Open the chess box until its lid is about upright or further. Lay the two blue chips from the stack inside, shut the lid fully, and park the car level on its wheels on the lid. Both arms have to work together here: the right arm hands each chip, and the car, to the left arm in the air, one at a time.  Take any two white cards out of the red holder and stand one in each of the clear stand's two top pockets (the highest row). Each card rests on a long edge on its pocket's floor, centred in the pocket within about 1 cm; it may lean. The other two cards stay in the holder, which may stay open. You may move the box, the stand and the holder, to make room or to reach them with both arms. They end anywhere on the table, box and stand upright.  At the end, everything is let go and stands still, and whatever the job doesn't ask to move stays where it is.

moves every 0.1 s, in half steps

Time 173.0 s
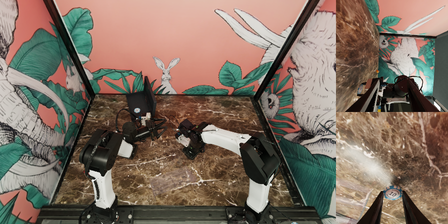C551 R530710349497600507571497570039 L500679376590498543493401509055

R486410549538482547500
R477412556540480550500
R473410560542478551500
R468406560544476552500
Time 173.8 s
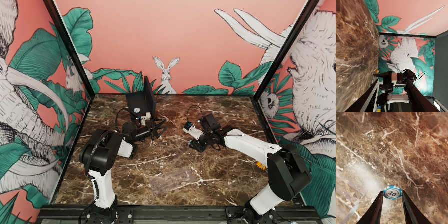C551 R533696359458585531561502579039 L500679376590498543493401509055

R449394558548476557500
R442394557547476559500
R439392555546476561500
R436390553547476563500
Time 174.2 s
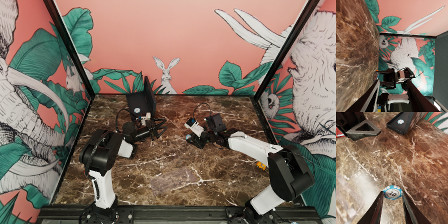C551 R529691363441572536556504583039 L500679376590498543493401509055

R433394554545478562500
R432402551543478561500
R433406549542480560500
R437402547542480560500
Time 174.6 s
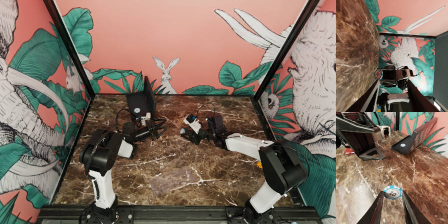C551 R522687369423550539548506587039 L500679376590498543493401509055

R443396544543482559500
R455400534539484549500
R464404528535486543500
R468410523532488537500
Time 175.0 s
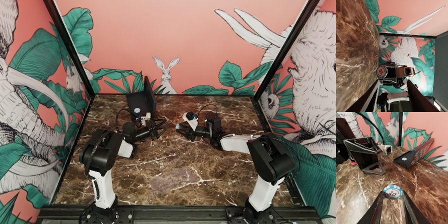C551 R516683374412528539542506591039 L500679376590498543493401509055

R470418520530490533500
R473422519527492529500
R476426518526494524500
R476428518523494520500
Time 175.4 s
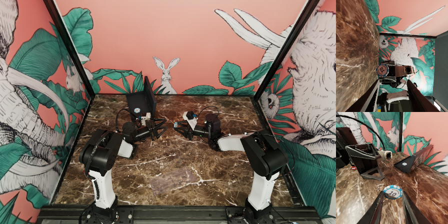C551 R514682376410520539541506591039 L500679376590498543493401509055

R474432517522494515500
R473434515520494514500
R478438511518496513500
R483440509518496513500
